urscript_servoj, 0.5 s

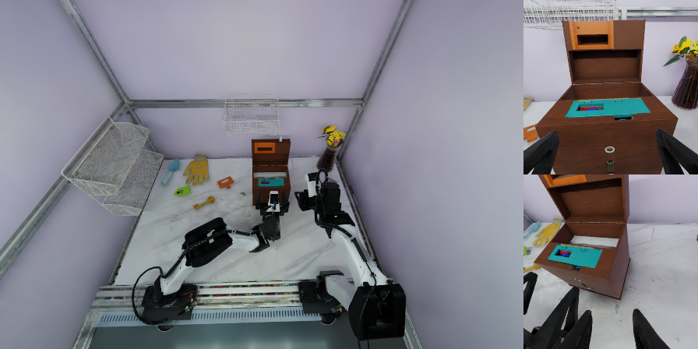R joints 2 62 43 -13 -18 1, 341 -232 209, 78 35 -51, 30 -94 -19, 39. L joints -65 131 74 65 -63 9, 359 -108 177, 100 -3 6, -3 -100 -2, 95. Camera -109 -49 904, 63 -2 -78, -3 -100 0
servoj([0.0381, 1.0809, 0.7483, -0.2307, -0.3221, 0.0212]) # right
rq_move(151) # right
servoj([-1.1293, 2.2894, 1.2973, 1.1279, -1.0925, 0.1493]) # left
rq_move(2) # left

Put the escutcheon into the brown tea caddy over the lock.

rq_move(149) # right
servoj([-1.1320, 2.2484, 1.2845, 1.1249, -1.1105, 0.1576]) # left
rq_move(0) # left
